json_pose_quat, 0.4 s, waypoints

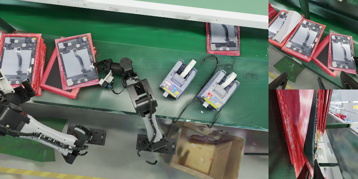R 370 181 81, 5 100 -6, 6 5 100, 10. L 172 406 384, 62 35 -71, 50 -87 0, 93. Camera 74 -61 1219, 17 2 -99, 12 -99 0
{"right": {"position": [0.370, 0.181, 0.081], "rotation": [0.005, -0.039, -0.725, -0.687], "gripper": 0.010}, "left": {"position": [0.172, 0.406, 0.384], "rotation": [0.097, -0.892, -0.238, -0.371], "gripper": 0.093}}

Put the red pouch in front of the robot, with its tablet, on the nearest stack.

{"right": {"position": [0.372, 0.184, 0.118], "rotation": [0.004, -0.055, -0.725, -0.686], "gripper": 0.000}, "left": {"position": [0.172, 0.405, 0.384], "rotation": [0.097, -0.893, -0.237, -0.371]}}
